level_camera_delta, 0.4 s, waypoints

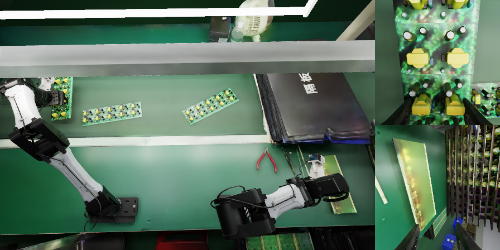R 544 729 74, 85 51 16, 53 -85 -9, 48. L -611 767 450, -4 95 32, 99 0 12, 66. Camera 859, 0 92 40, 100 0 0

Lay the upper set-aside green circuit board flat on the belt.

R511521501490505488501 L483549486489492497459
